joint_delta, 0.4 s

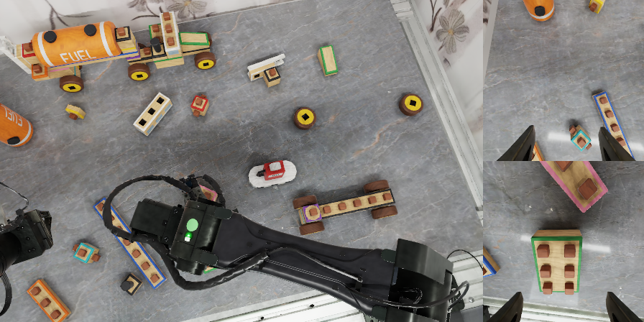R joints 61 121 102 -69 0 51, 201 55 89, 1 2 -100, 17 -99 -2, 82. L joints 11 70 54 -44 3 5, 297 359 156, 50 5 -87, 10 -99 0, 65. Camera 162 7 759, 26 -6 -96, -22 -98 0

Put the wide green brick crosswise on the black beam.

R510530502518498511501 L500500500500500500501
